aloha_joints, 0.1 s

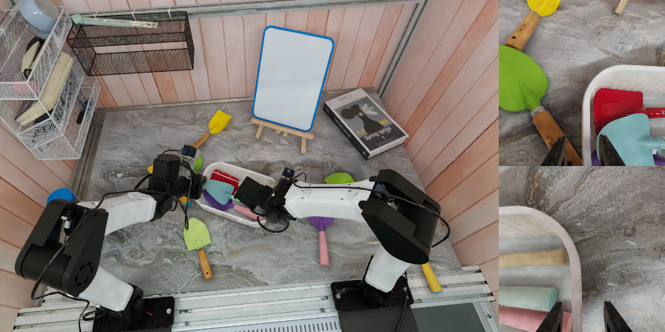R joints 54 98 56 -35 27 79, 253 -82 55, 47 -9 -88, -43 -89 -14, 32. L joints -21 92 37 12 9 -3, 362 136 70, 63 -41 -66, -43 -89 14, 28. Camera -116 1 846, 55 -2 -84, -8 -100 -2
[-0.372, 1.598, 0.654, 0.214, 0.155, -0.051, 0.30, 0.940, 1.702, 0.970, -0.607, 0.470, 1.382, 0.34]

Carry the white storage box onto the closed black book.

[-0.370, 1.602, 0.620, 0.238, 0.154, -0.052, 0.25, 0.938, 1.737, 0.966, -0.585, 0.469, 1.381, 0.29]
